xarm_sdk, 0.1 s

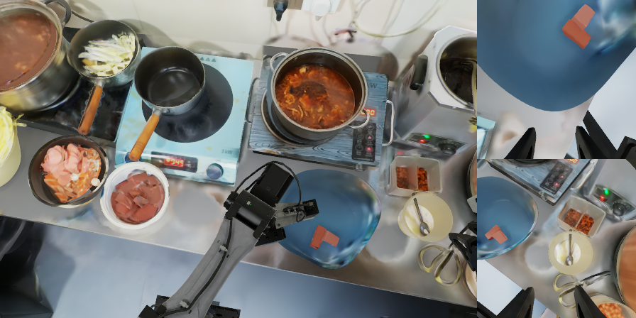R 266 -286 254, 47 31 -83, 55 -83 0, 44. L 240 88 142, 9 -27 -96, -93 -36 2, 42. Camera 89 139 1018, 32 5 -95, 17 -99 0
right.set_servo_cartesian([266.5, -285.6, 253.6, -179.8, -34.4, 33.5])
right.set_gripper_position(406)
left.set_servo_cartesian([239.5, 88.1, 142.1, 179.1, -16.7, -68.4])
left.set_gripper_position(390)

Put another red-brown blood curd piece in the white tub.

right.set_servo_cartesian([266.8, -285.7, 253.6, -179.8, -34.4, 33.5])
left.set_servo_cartesian([245.0, 47.2, 150.2, 179.4, -19.2, -78.6])
left.set_gripper_position(397)
